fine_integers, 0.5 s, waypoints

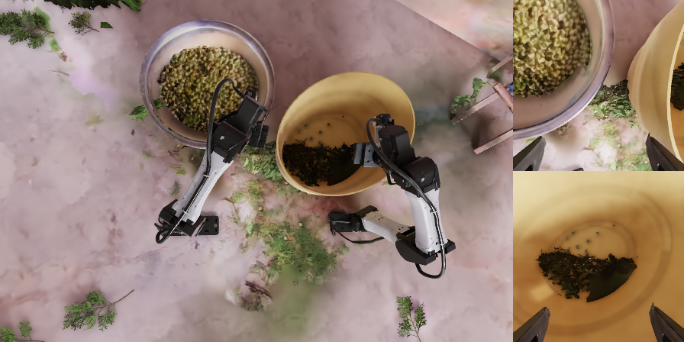R 226 -238 317, 49 3 -87, 7 -100 0, 91. L 282 126 302, 36 -24 -90, -28 -95 15, 92. Camera 5 202 1283, 15 -10 -98, -2 -99 10
22621,-23817,31674,-30244,-1000,-7845,9112,28221,12559,30157,28584,-3647,5837,9180

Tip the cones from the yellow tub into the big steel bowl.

24713,-40720,30908,-29734,5756,-7331,9140,29418,1434,30608,27509,-4843,5596,9180
